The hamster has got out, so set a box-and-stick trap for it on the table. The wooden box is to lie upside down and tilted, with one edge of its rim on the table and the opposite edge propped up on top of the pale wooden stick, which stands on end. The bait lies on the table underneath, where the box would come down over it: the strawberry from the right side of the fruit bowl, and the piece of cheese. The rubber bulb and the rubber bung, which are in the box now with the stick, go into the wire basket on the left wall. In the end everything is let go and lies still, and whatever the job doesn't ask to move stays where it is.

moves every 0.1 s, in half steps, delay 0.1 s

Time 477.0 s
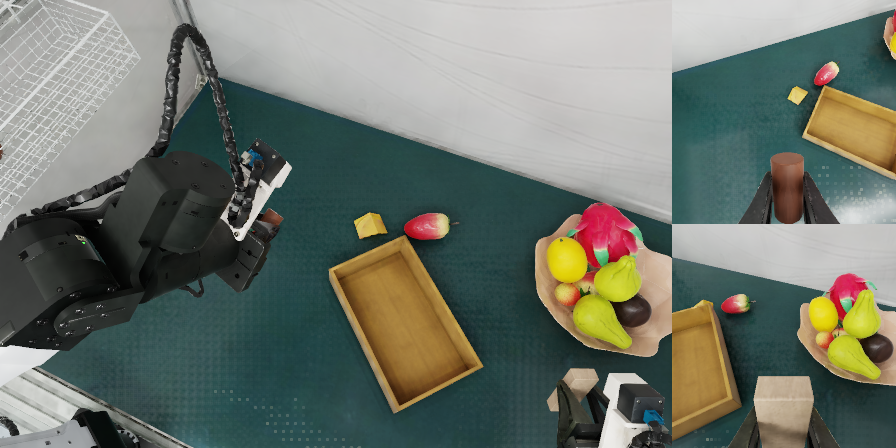C564 R575650266501544590600501499030 L475616309540570559579506439021

L360384516517466488500
L363388512517466490500
L363396512516468491500
L368402512516472491500
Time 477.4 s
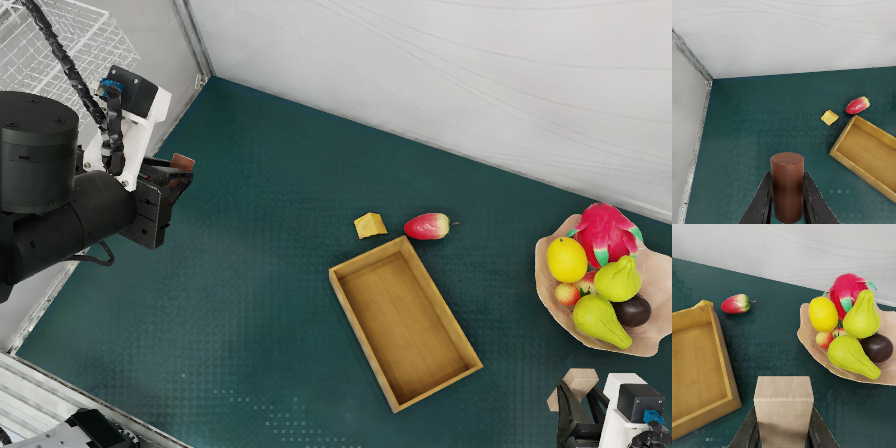C564 R575650266501544590600501499030 L454596315530560574591504459021

L367412521514476492500
L371426531512480493500
L379450547509486496500
L383468558509492496500
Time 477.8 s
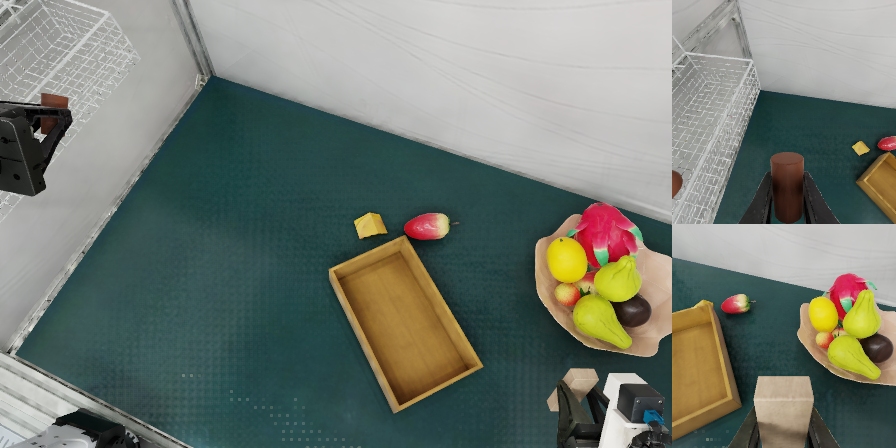C564 R575650266501544590600501499030 L428580321515551585598501482021

L391486570507500497500
L395490579510504498500
L407506587509508500500
L412522589503510503500
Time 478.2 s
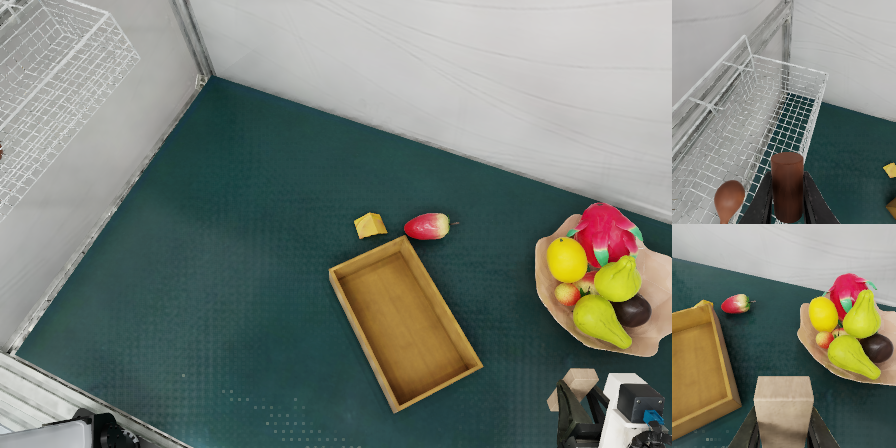C564 R575650266501544590600501499030 L402582336505553585600497495021

L446562572487514506500
L472594556471516508500
L500608530463518510500
L512610512458516508500
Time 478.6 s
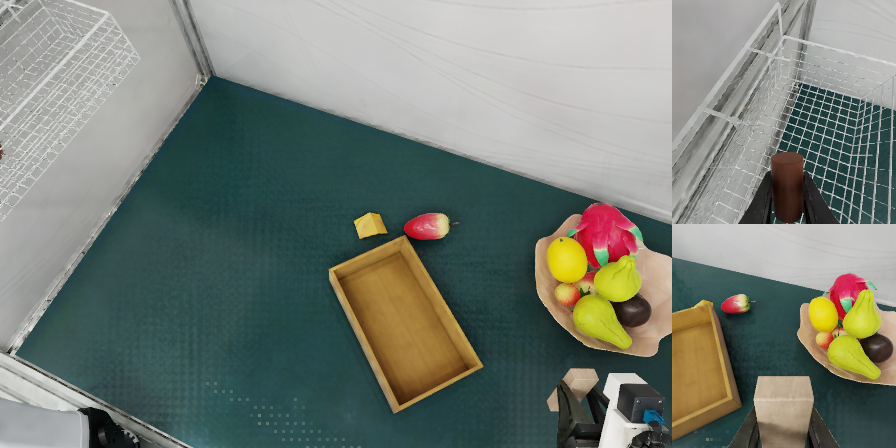C564 R575650266501544590600501499030 L393595346507563578600497494021

L515586500465512509500
L512564493471510508500
L506534489484506507500
L501512488493506505500
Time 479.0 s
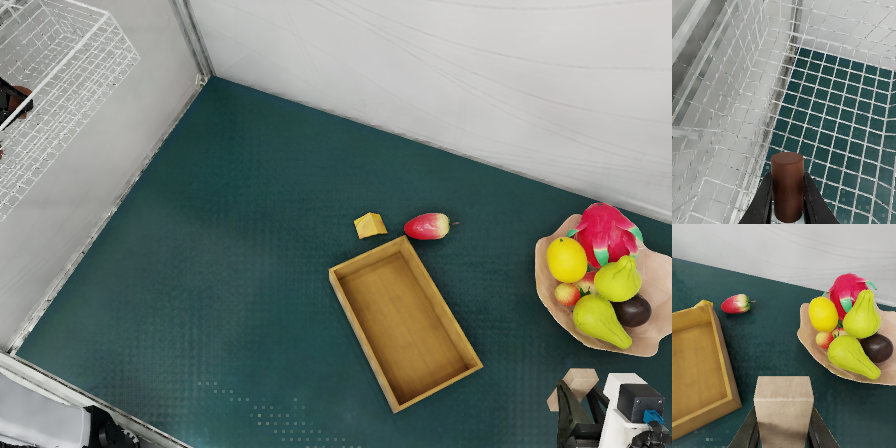C564 R575650266501544590600501499030 L394610349509577564599498489021

L502498490
L504496489
L504496489
L504496489
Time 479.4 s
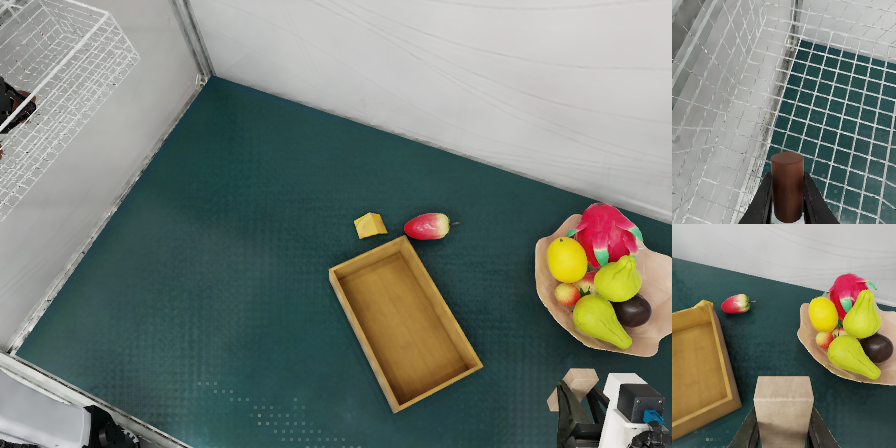C564 R575650266501544590600501499030 L394611348508578562599499488021

L504496489
L505496491
L503496492
L503496492
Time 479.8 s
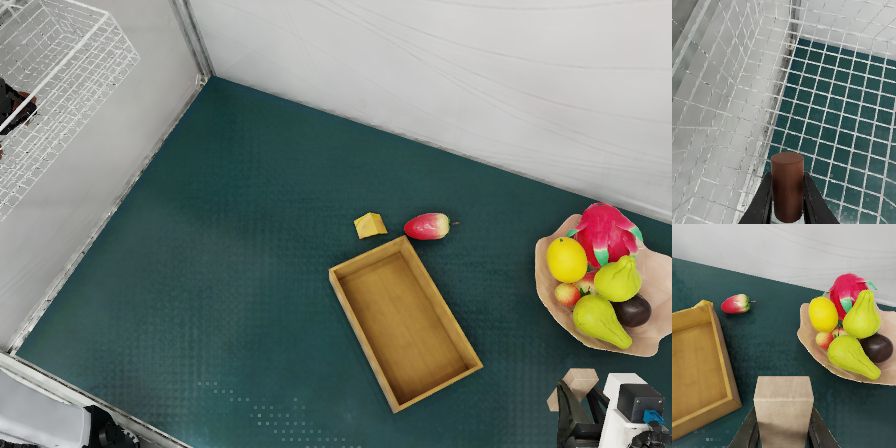C564 R575650266501544590600501499030 L394611348509578562599500487021

L504496494
L505498498
hold
hold
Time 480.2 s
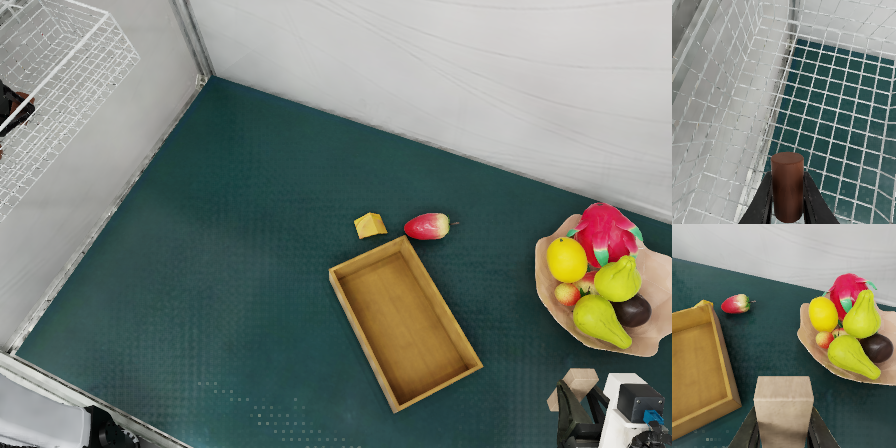C564 R575650266501544590600501499030 L394610347508578562599500486021

hold
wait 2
L500502500499498498523
L498502501499498498523
L498502501500498500514
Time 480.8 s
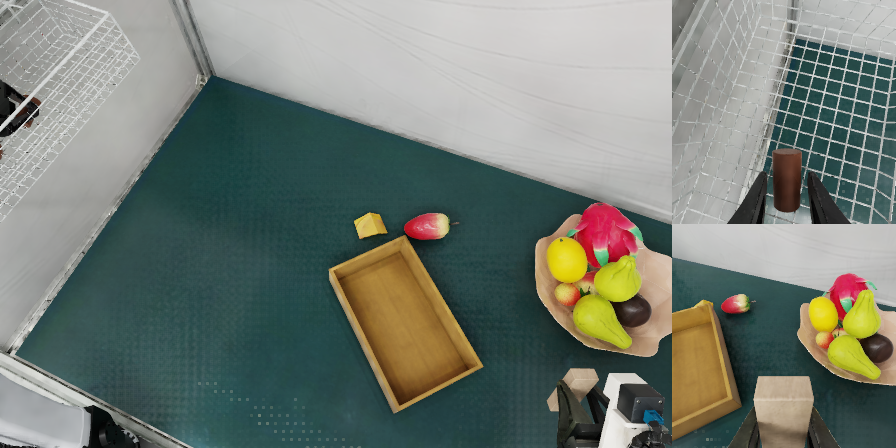C564 R575650266501544590600501499030 L395610347509578562599500486037

hold
hold
L498496501
L494470492509498500500
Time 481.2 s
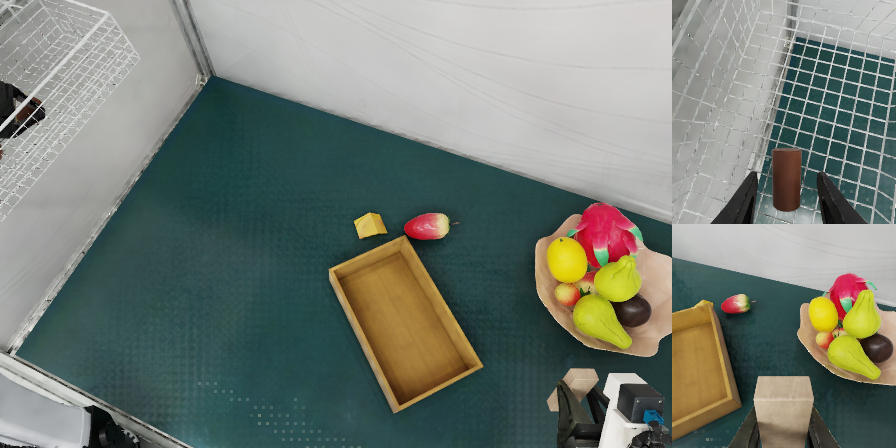C564 R575650266501544590600501499030 L395611347509578562599499486044

L489446481519498498500
L482400460536498497500
L473362444550496495500
L484342433557498495500
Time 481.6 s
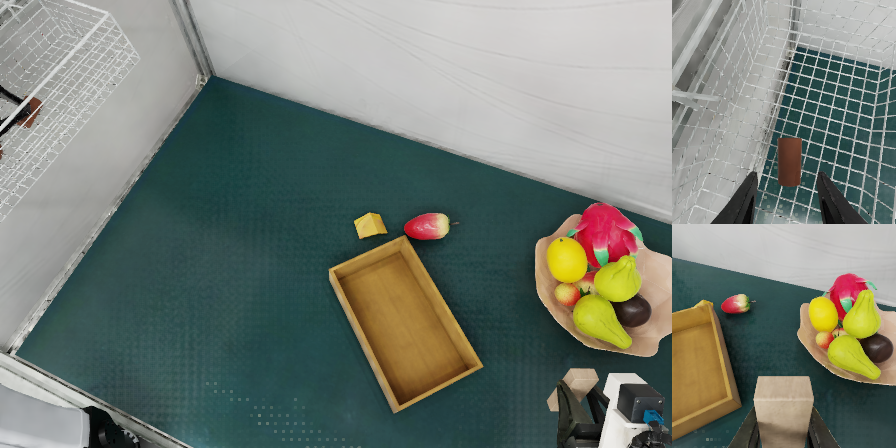C564 R575650266501544590600501499030 L392600342508570571599499489044

L501340432559502494500
L553376437543510494500
L594402441533514496500
L634442447516516497500
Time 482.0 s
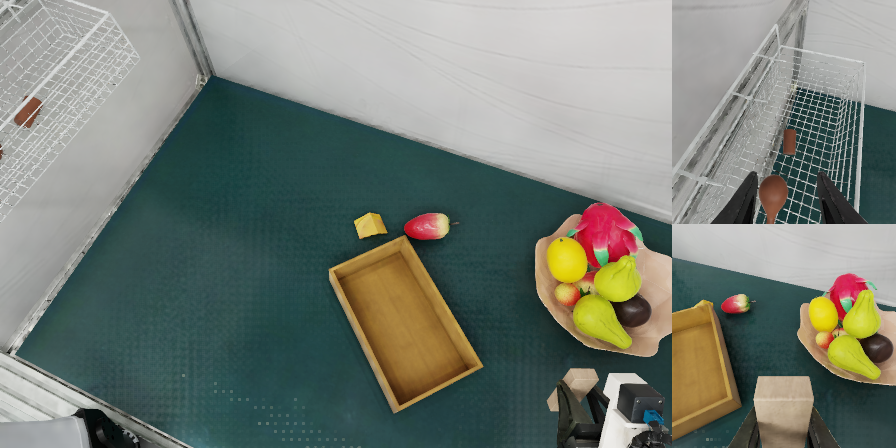C564 R575650266501544590600501499030 L394582330509552585600499490044

L647474451506516499500
L637516464493512503500
L621548477484506507500
L608576496477504512500
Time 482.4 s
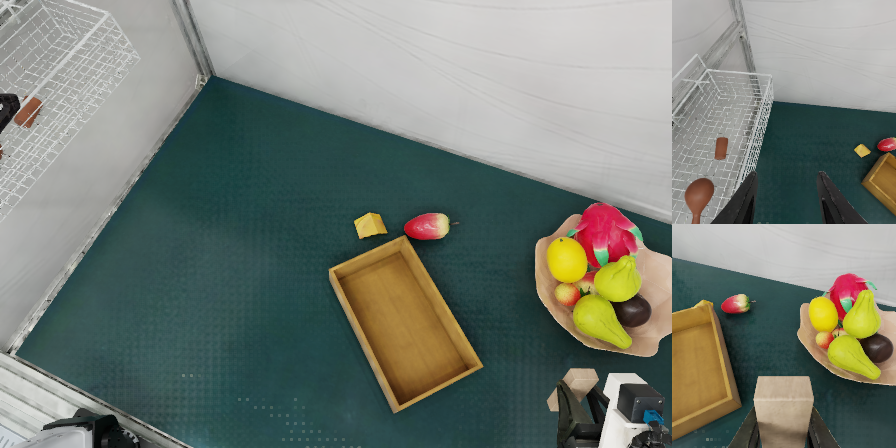C564 R575650266501544590600501499030 L423576319525547584596500471044

L601592506475502518500
L591604517476504524500
L591608523479508527500
L589614533481512526500
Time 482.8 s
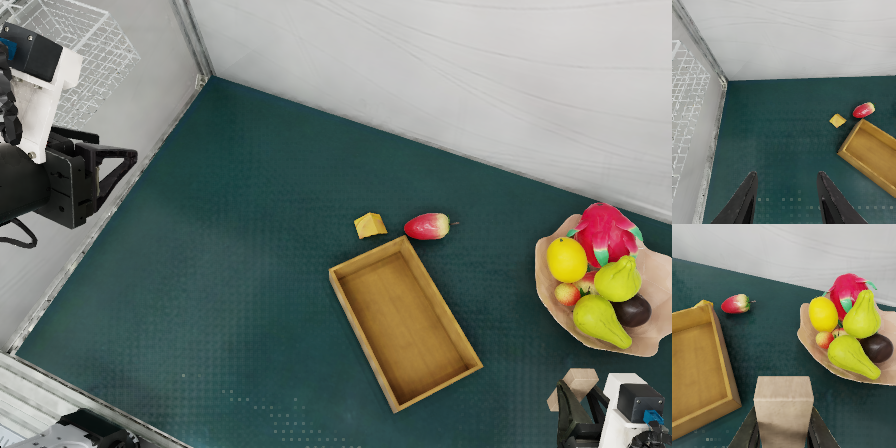C564 R575650266501544590600501499030 L445591315532562572591503458044

L593618538481516526500
L599618537483520525500
L605616535485524524500
L608618531485526524495
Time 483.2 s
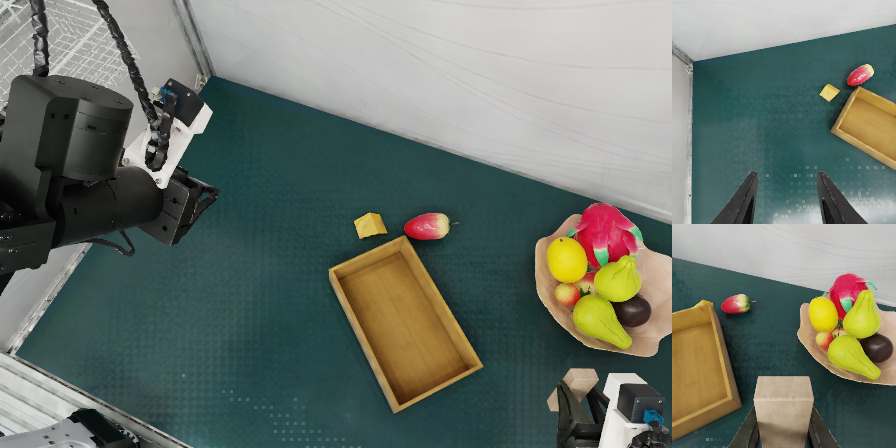C564 R575650266501544590600501499030 L461611317531576557583507445044

L608620531483528525495
L609622529483530525500
L610624526480532524500
L613622522480534524500
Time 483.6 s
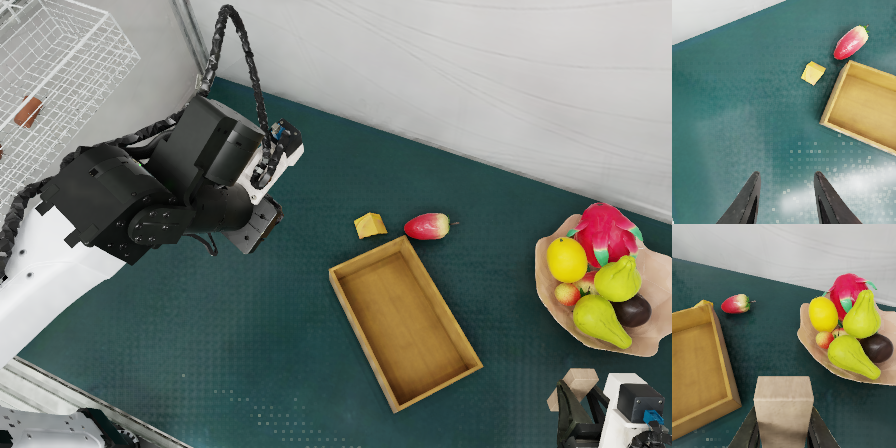C564 R575650266501544590600501499030 L477632319528586542573509433039

L616614521481536521500
L617608518482536519500
L614612515480538520500
L601606510478536520500
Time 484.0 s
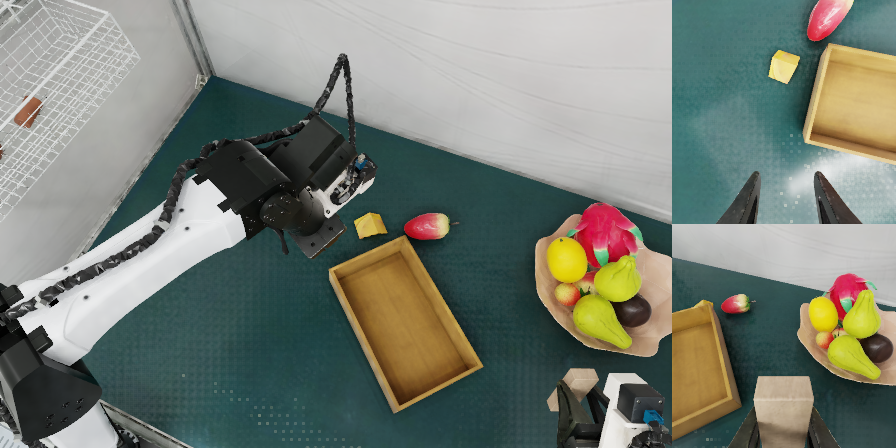C564 R575650266501544590600501499030 L499654323524594525558507419039

L584604502477532523500
L554584494480526520500
L532564488484520518500
L508538483487514515500
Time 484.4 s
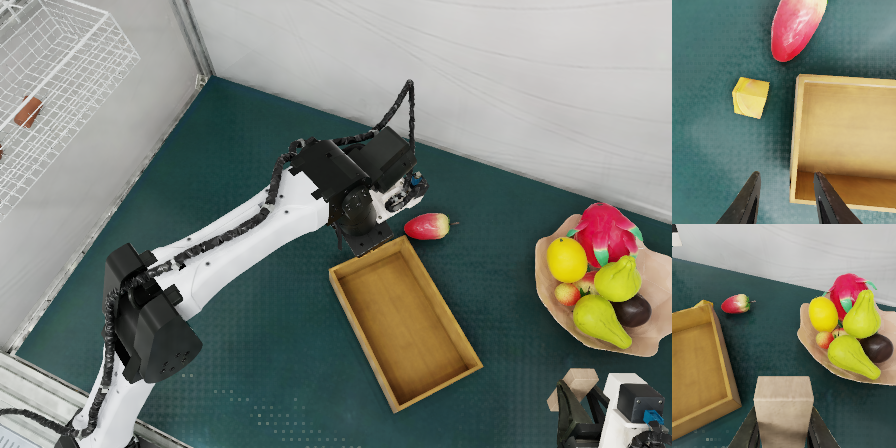C564 R575650266501544590600501499030 L511666325521597515547504412039

L499520487492510512500
L490518487494506511500
L491520489494506511500
L491520491493506510500
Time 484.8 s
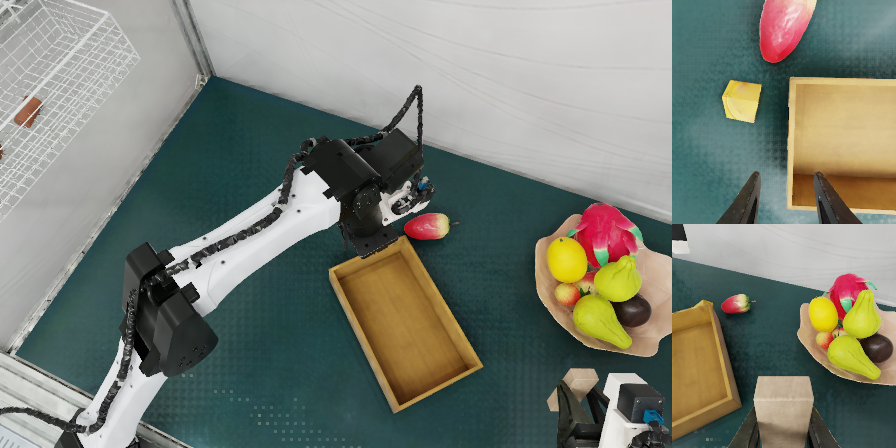C564 R575650266501544590600501499030 L513667325519597513545503411039

L493520490495504509500
L494520492495504509500
L495516493496502506500
L497510497
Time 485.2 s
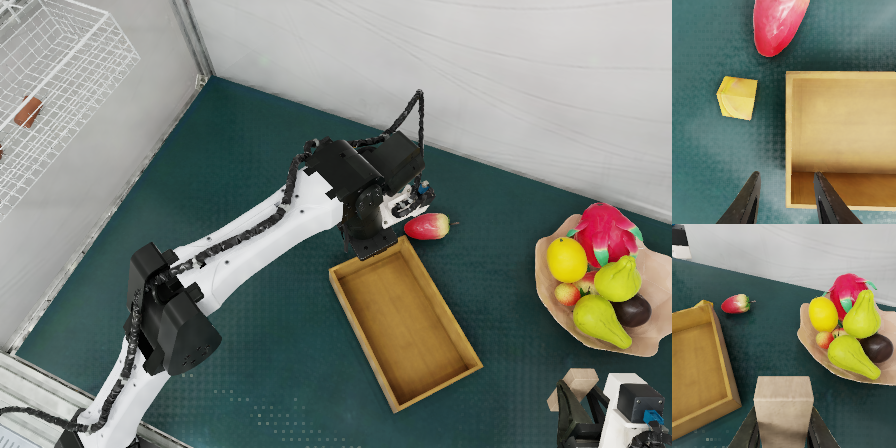C564 R575650266501544590600501499030 L512669324517598510543502410039

hold
hold
L499496503
hold
L499496503
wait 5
L503520503496500506500
L504544505492500512500
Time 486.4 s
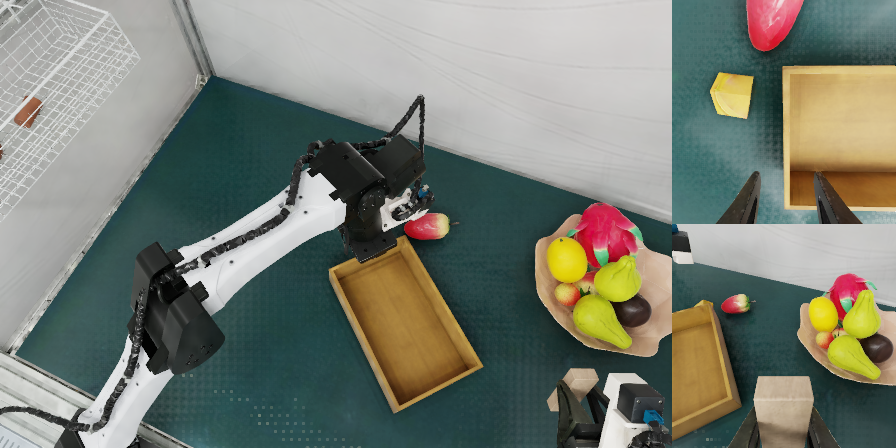C564 R575650266501544590600501499030 L512670323516598509542502409039

L504564505489500514500
L497584497486500517500
L490576491488500516500
L496558495493500510500
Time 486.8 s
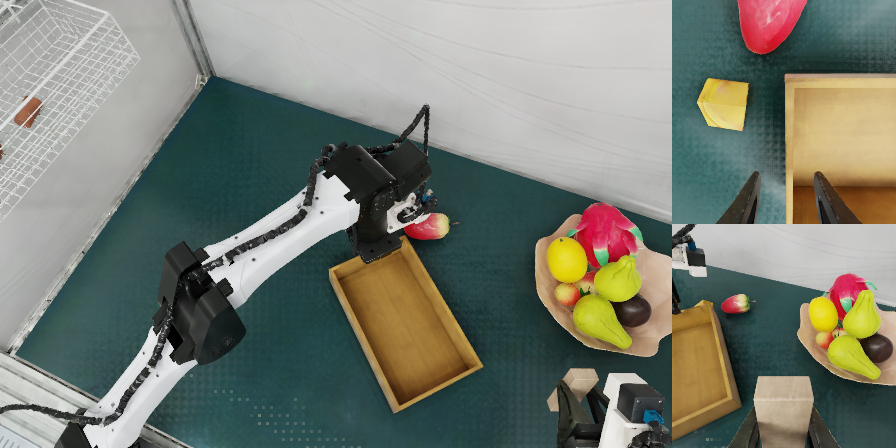C564 R575650266501544590600501499030 L513678324511599505542500409039

L499540498
L500540500
L499542498
L500536500
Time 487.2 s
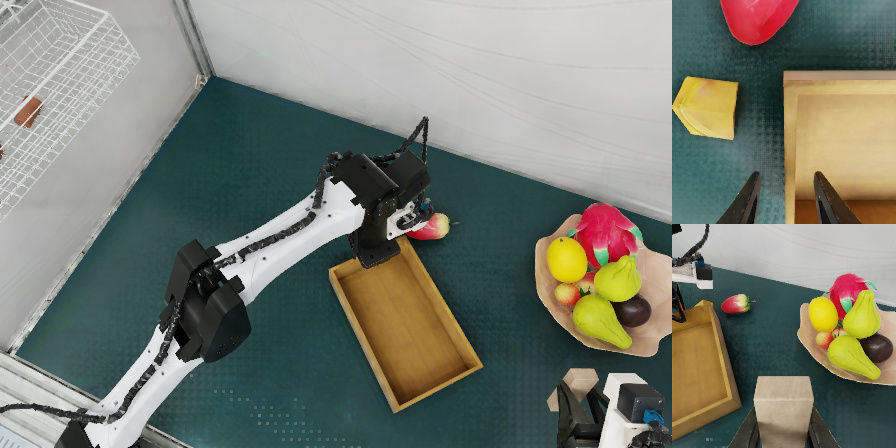C564 R575650266501544590600501499030 L513684324509600504542500409039

L502526499
L499520498
L498516496
L496516495
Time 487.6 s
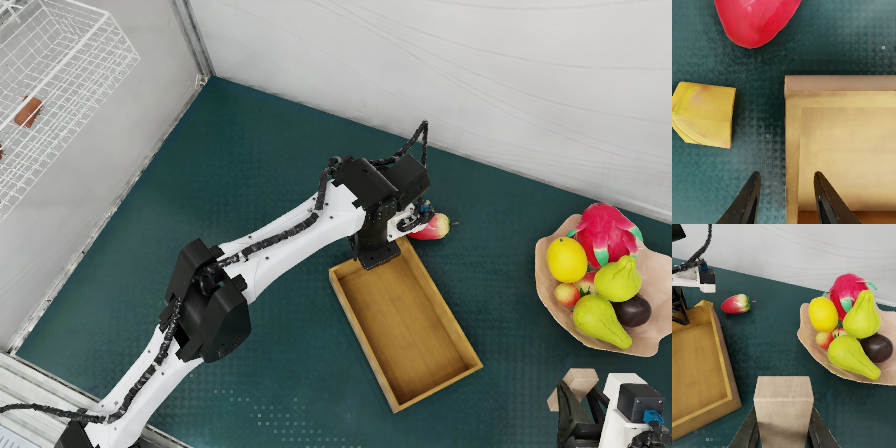C564 R575650266501544590600501499030 L514686325509599504542500409039

L496514495
L496514495
L496512495
L498510496
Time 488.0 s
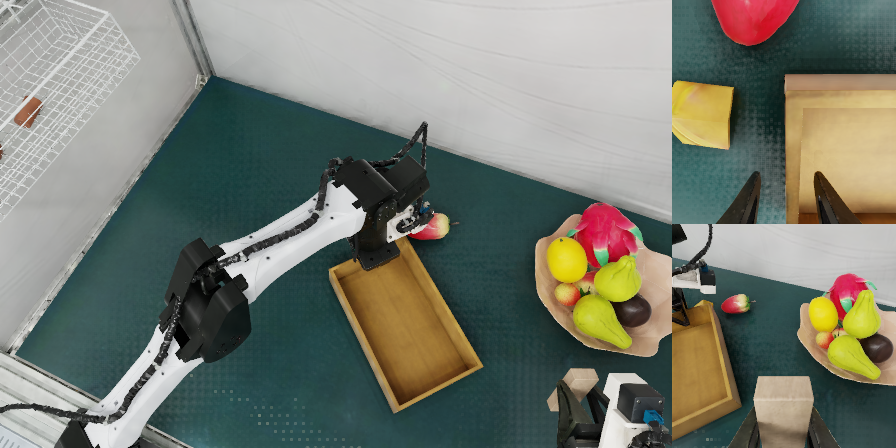C564 R575650266501544590600501499030 L513687325509600504542500409039

L498508496
L499506498
L499506498
hold
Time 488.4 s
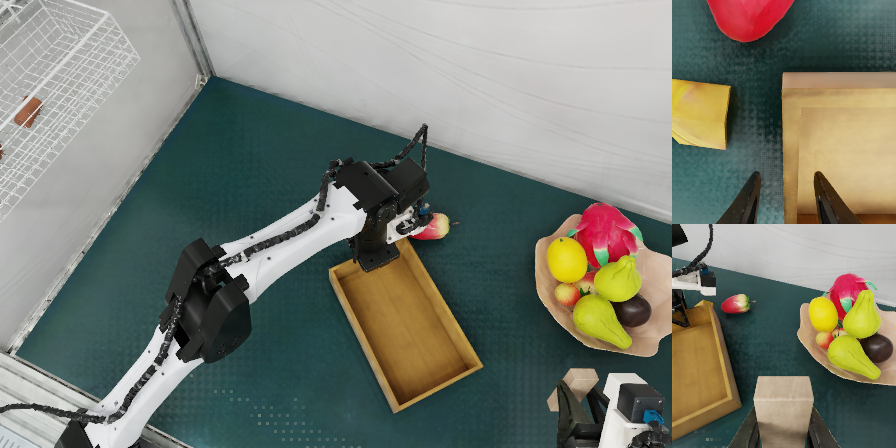C564 R575650266501544590600501499030 L513687324508600504542500409039

hold
L500502500498500501461
L500502500498500501461
L500498500500500500485
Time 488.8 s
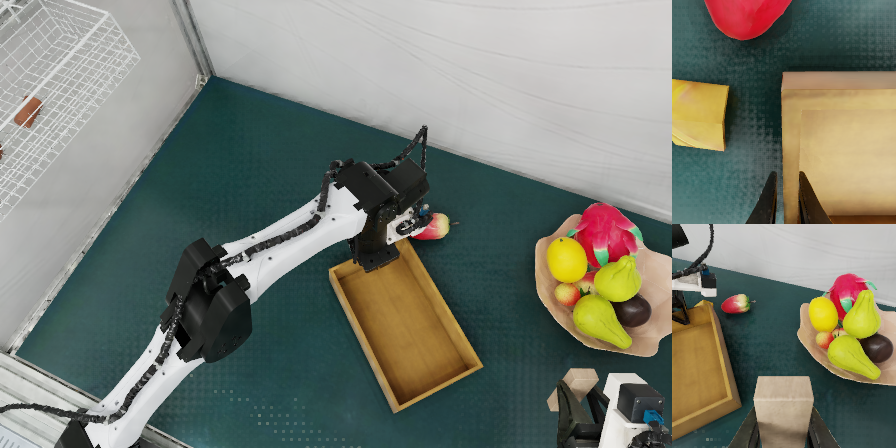C564 R575650266501544590600501499030 L513688324508600503542500409011

L500496500500500500495
L500498500500500500495
L500498500500500500494
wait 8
L499484498
L498472496501500497494
L497448493504500494494
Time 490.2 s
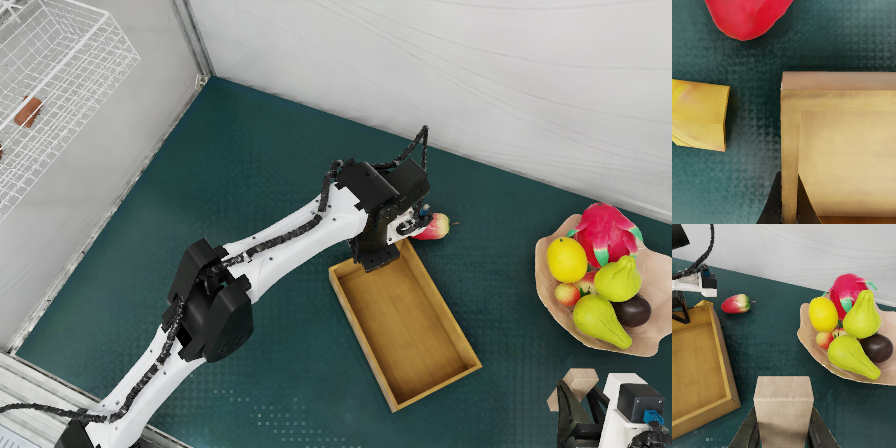C564 R575650266501544590600501499030 L513688324507600504542500409006

L495426489507500490494
L491386484511500484494
L487346480515498480494
L498316486529490466494
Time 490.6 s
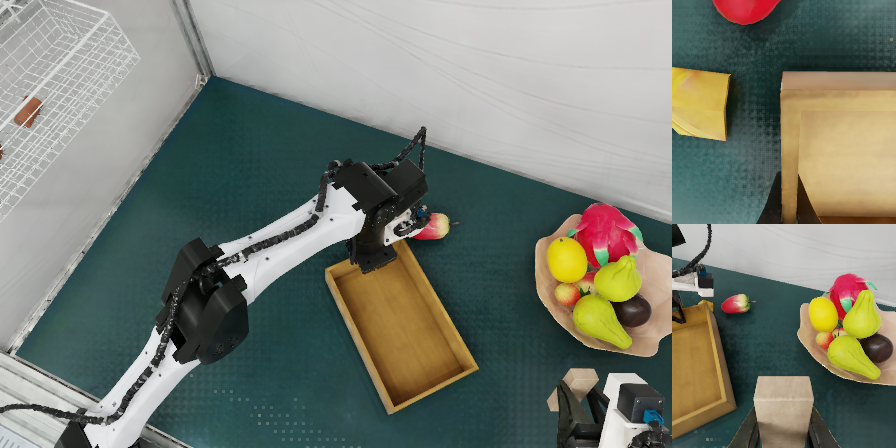C564 R575650266501544590600501499030 L511685323506600505542502409006

L507304490541480454494
L514322498547472449494
L527344512552468444494
L535362524555464441494
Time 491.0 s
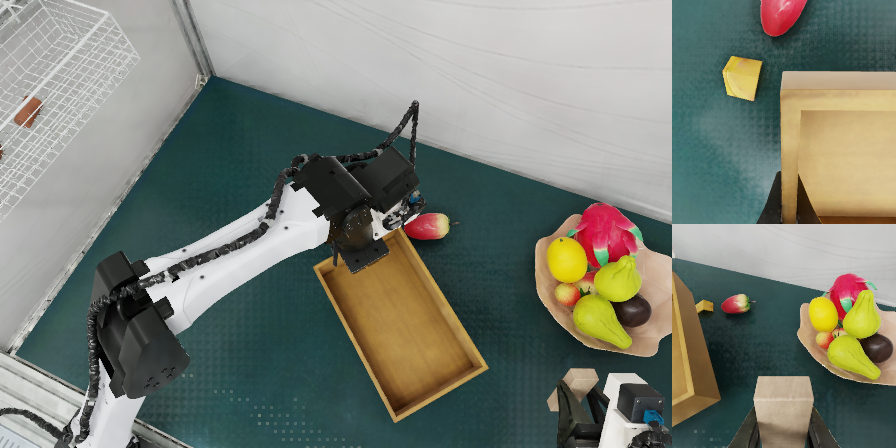C564 R575650266501544590600501499030 L508664320516597521549511413006

L535368530557462440494
L535360535559460437494
L537342540564458432494
L535330546566458427494
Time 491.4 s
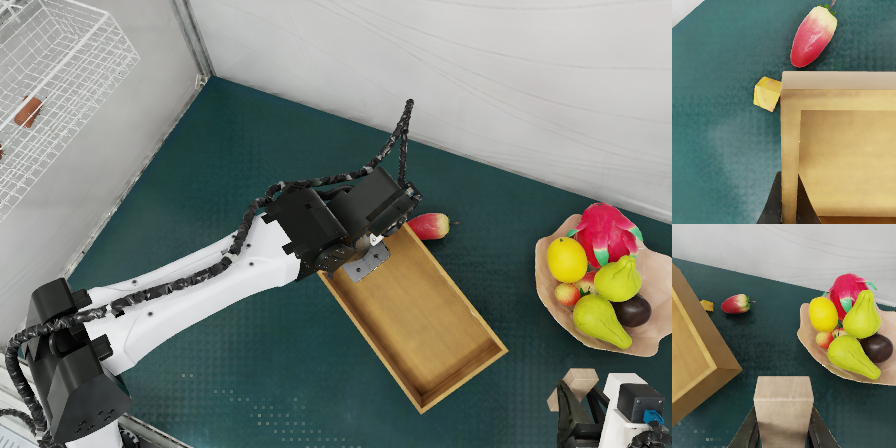C564 R575650266501544590600501499030 L508657320523587543562521424006

L533322549569458424494
L528320558570458421494
L521318563572456420494
L516316576573456418494
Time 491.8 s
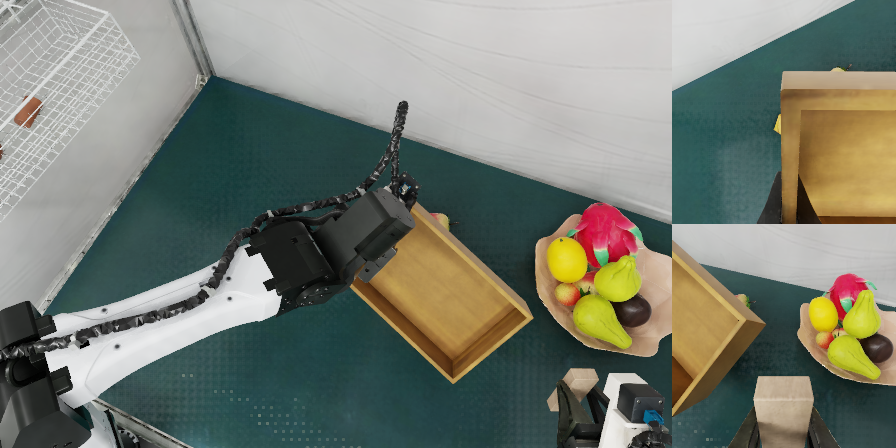C564 R575650266501544590600501499030 L511648323528569566575527440006

L509310584574456415494
L495310607575456412494
L488314626577456411494
L473338656575458417494
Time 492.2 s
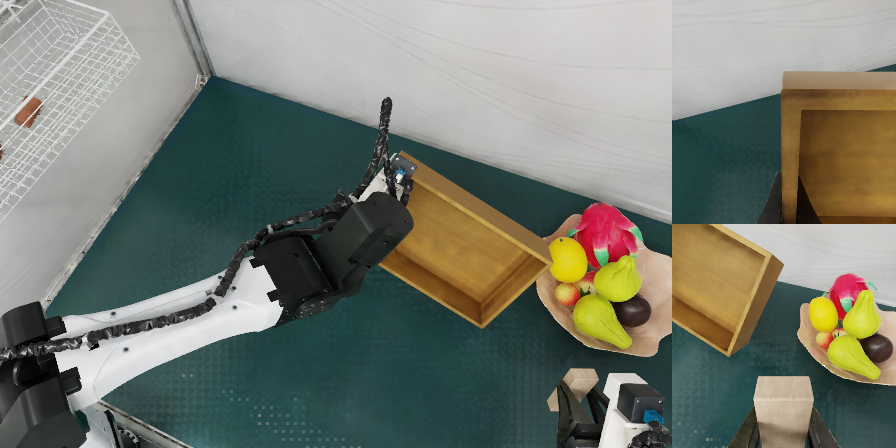C564 R575650266501544590600501499030 L513639333528545585587526457006

L461370675569460424494
R484508522503496501500 L454400673566466432494
R467516543507492501500 L459400665566472432494
R440528581514484502500 L472418615564480432494
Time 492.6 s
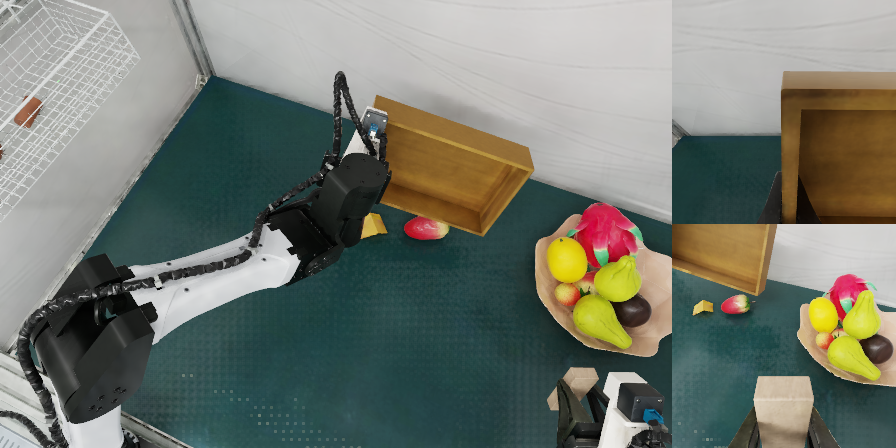C564 R574650267500543590600501500030 L507643360517525595596520478006

R421538607519480505500 L482436569564488432494
R413540626527480506500 L491452519558494439494
R414526632533482505500 L498472490550498445494
R416508637541482504500 L496472480544500452494
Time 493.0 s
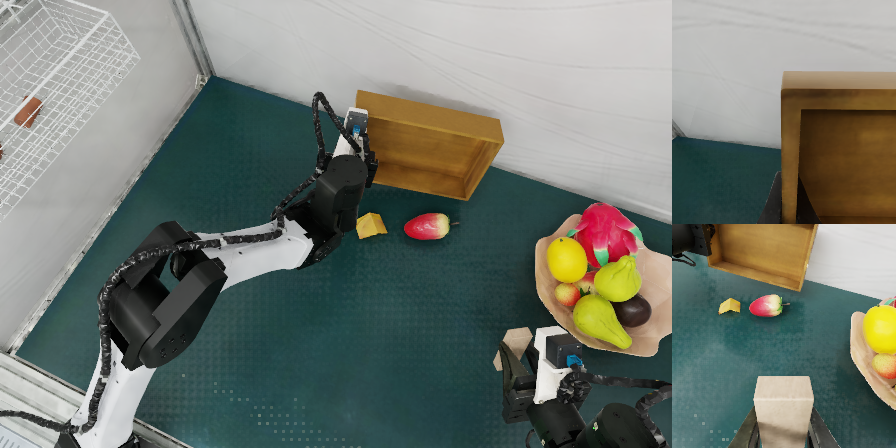C564 R559662283484542589599505516030 L504658373511513599598514487006

R417486644548482505500 L494462481542500455494
R417468653553480505500 L493450484538500462494
R413468650553480507500 L493458484532498468494
R417474633547480508500 L494470485528498474494
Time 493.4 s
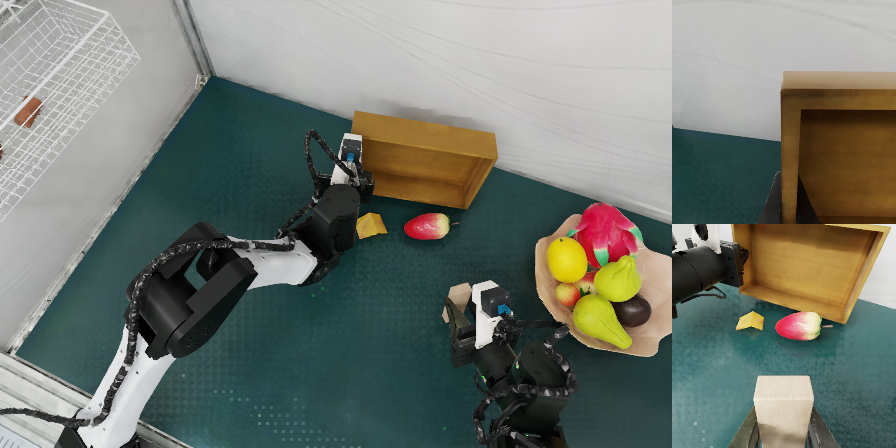C564 R544672304470531590595505529030 L504667372512505599599508487006

R419482614541480508500 L494482485525498478494
R436482583531484506500 L493494484523500483494
R450482559525486507500 L493504484519500487494
R468482532518492505500 L493512484516500493494
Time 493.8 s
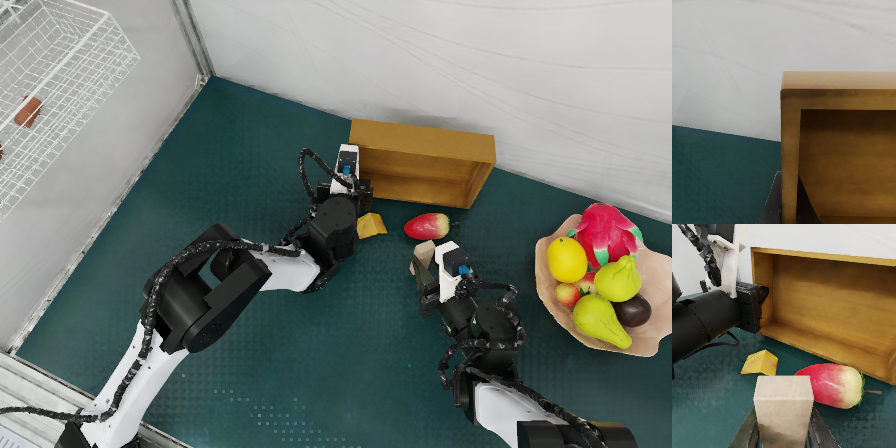C564 R533673322461516591592502539030 L504670371512498599599503488006

R480486515511496504500 L493518484512498497494
R486490504506498504500 L494510485509498500494
R488492503 L494504487508498503494
R488494503 L495502489504498505494
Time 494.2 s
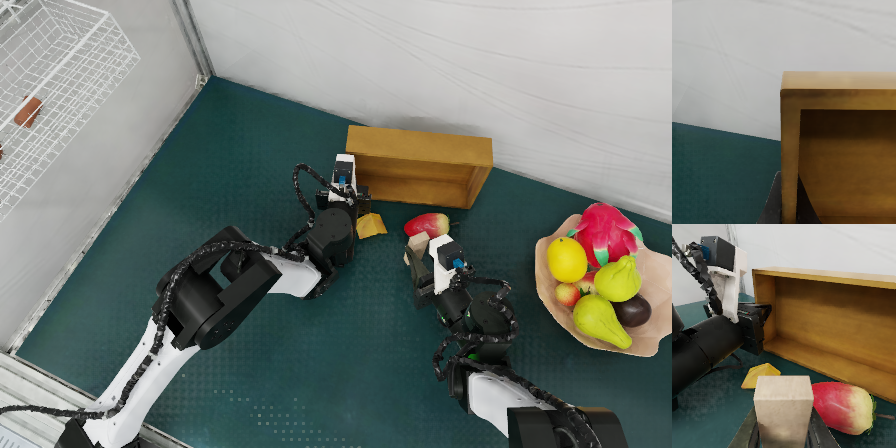C564 R531672325459511591591500541030 L503673370511493599599499488006

R487494501 L496502491504500505494
R490496502 L496502491504500505494
R495500502 L496502491504500505494
L496502491
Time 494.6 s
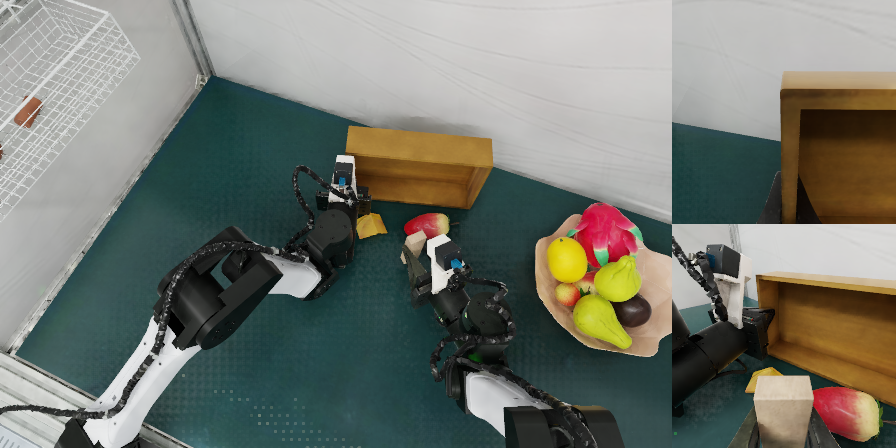C564 R529671325458510590591501542030 L503673370511492599599499489006

L495500493
L498500496
hold
hold
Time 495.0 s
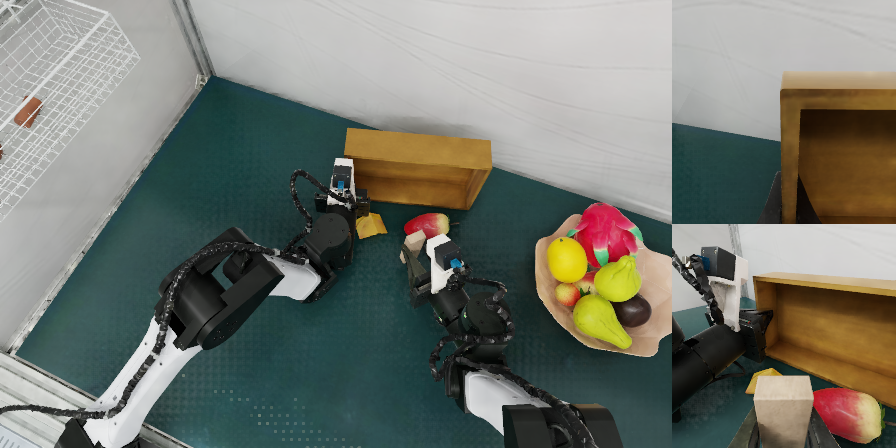C564 R529671325458509590591501542030 L503673369511491599599500489006

hold
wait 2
L500504500
hold
hold
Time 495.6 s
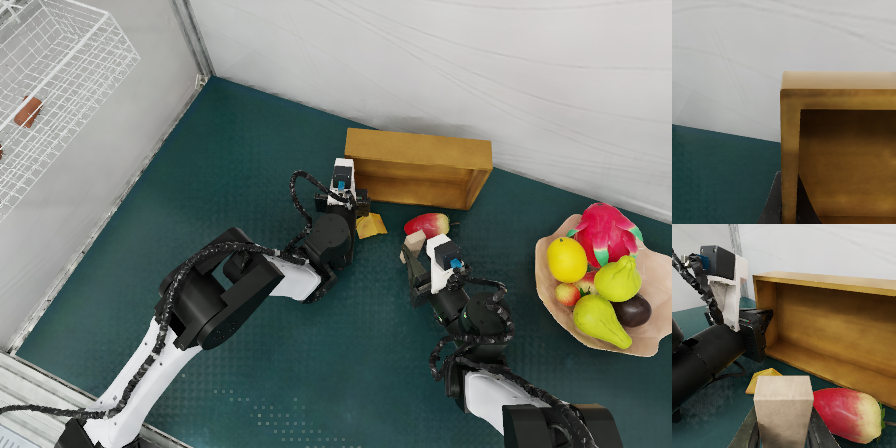C564 R529671325458509590591501542030 L503672369511490599599500489006

L501504502
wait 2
L503504501
L503504501
L503504501
hold
L503504501
R497512508 L503504501497500503530
R494526516499498498500 L503504501497500503530
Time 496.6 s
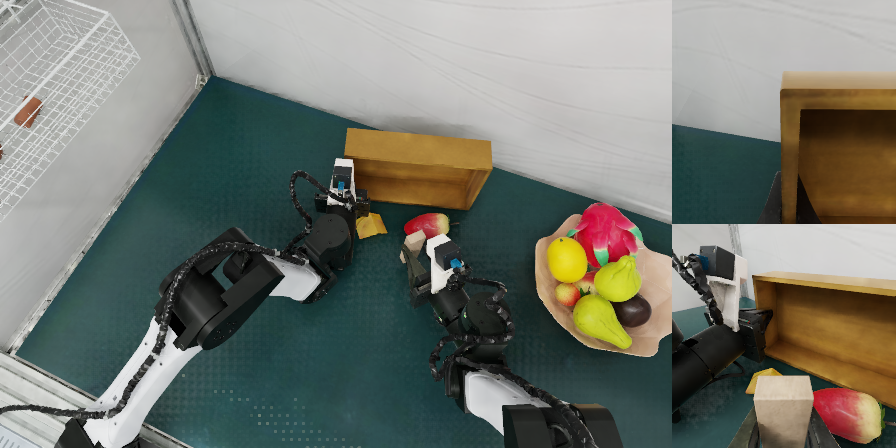C564 R529671325458509590591501542030 L503673369511491599599502489010

R494536516 L499496498489500496521
R491538510 L494478496486496482500
R493530503 L492468492470494481500
R494518501 L496444491461492476500
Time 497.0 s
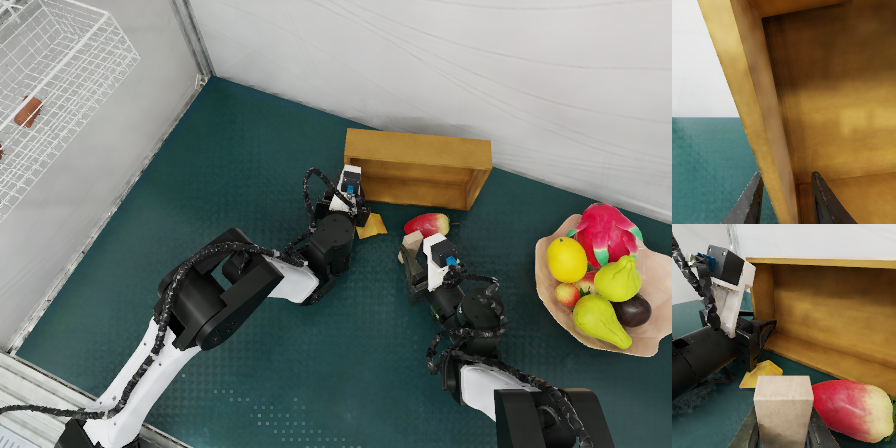C564 R529679328458512590591502542030 L502684367513509599597517485035

R494510501505498498500 L498430490453490473500
R494508501505498498500 L500438489447488473500
R493508499 L497464488439486481500
R492508497 L497478488436484484500
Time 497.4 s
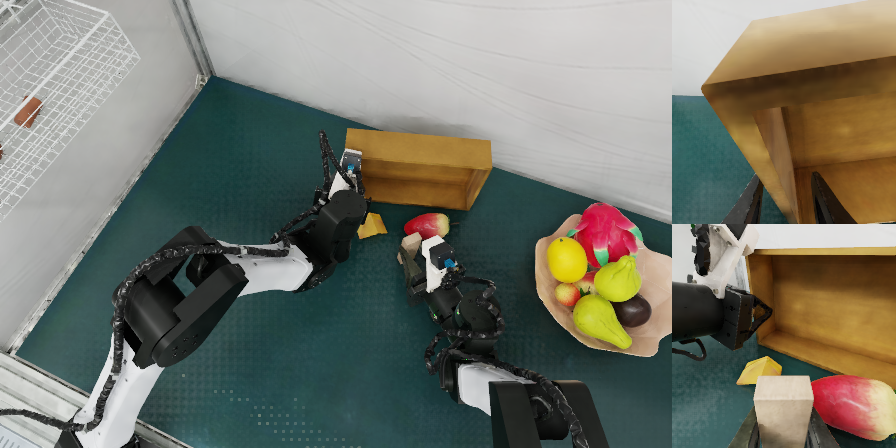C564 R529679328458510590591501542030 L503678365513531594598512482035

R494508496 L493478490439484485500
R494508496 L490470487443482486500
R494508496 L485468491451482489500
R494508496 L481468495458480490500
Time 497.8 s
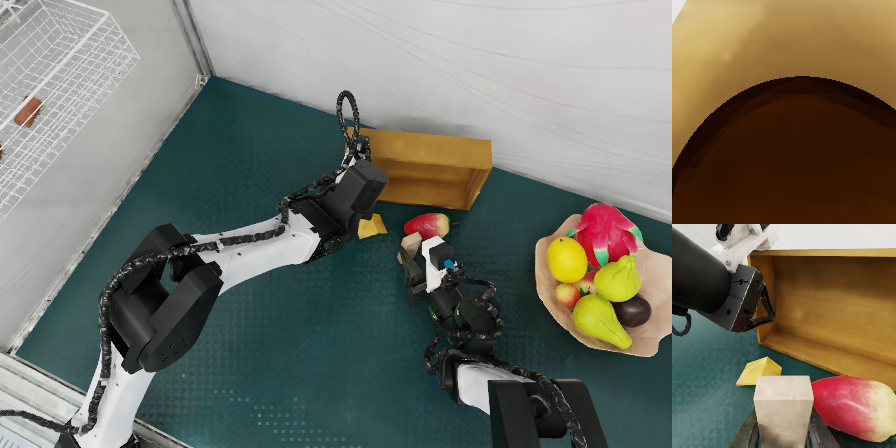C564 R529679328458509590591501542030 L505678362511560579597509479035

R494508496 L483470501467480490500
R496508495 L486480504472480491500
R497508497 L487494506477480493500
R498508496 L488502507480480494500
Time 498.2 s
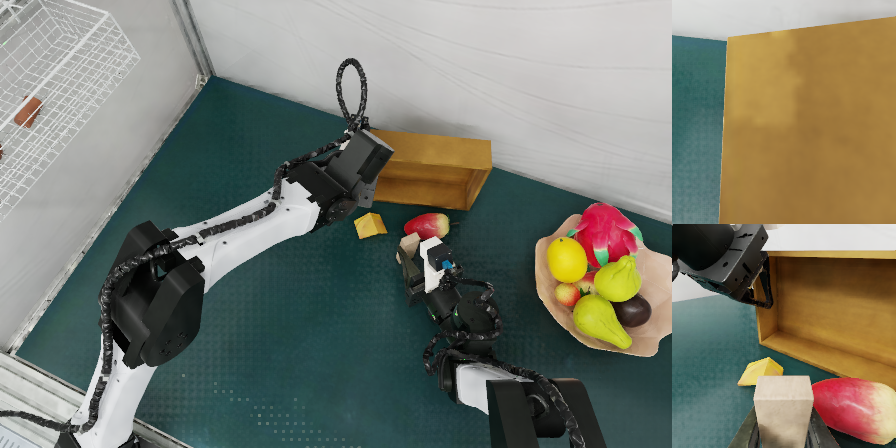C564 R529679328458509590590500543030 L504673361510574567598506479035

R499508498 L489498509485480491500
R499508498 L491488515489480490500
R499508498 L493480518493478490500
R499506498 L497476523495478489500
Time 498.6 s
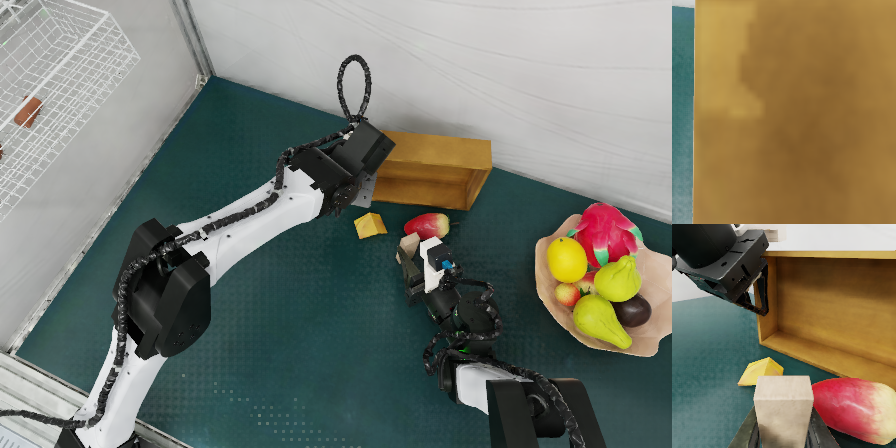C564 R529679328458509590590500543030 L503676359507582557597506478035

R499508498 L497480523498478490500
R499508498 L494484522500480491500
R499506498 L492486521502480490500
R499506498 L494486522506480489500
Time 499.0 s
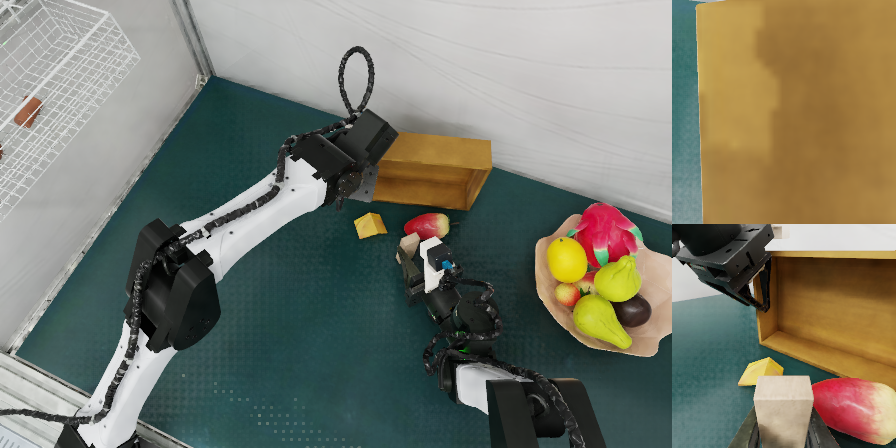C564 R529679328458509590590500543030 L503675359506586551597506478035

R499506498 L497482528509478490500
R499506498 L500478530512478488500
R499506498 L499480527510480489500
R499506498 L495486519508484492500
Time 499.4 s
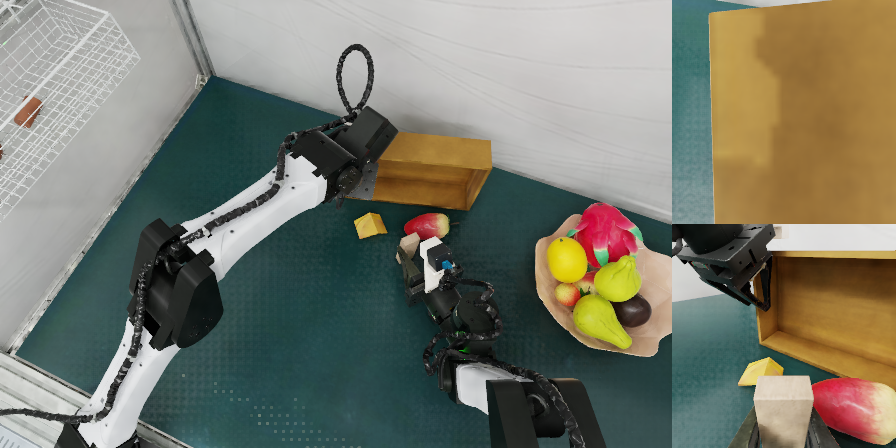C564 R529679328458509590590500543030 L503674360506585552598504482035

R499506498 L498488516508488494500
R499506498 L501490513507494495500
R499506498 L502496505
R499506498 L503498503
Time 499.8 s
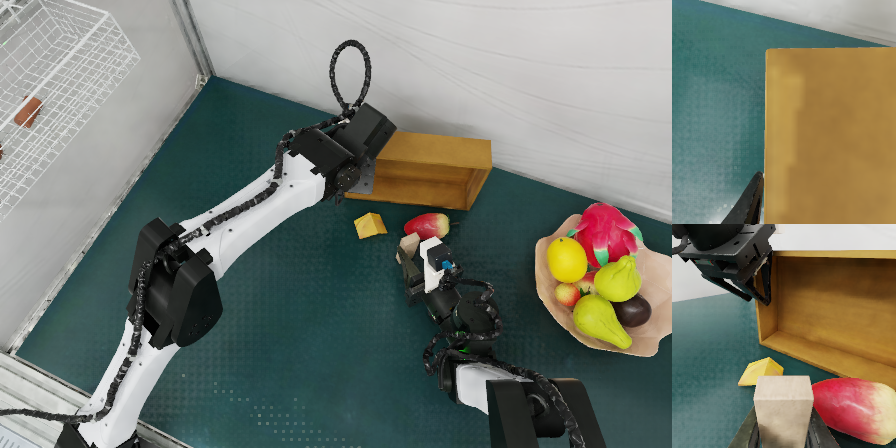C564 R529679328458509590590500543030 L503673362505584554599502488035

R499506498
R499506498
R499506498
R499506498
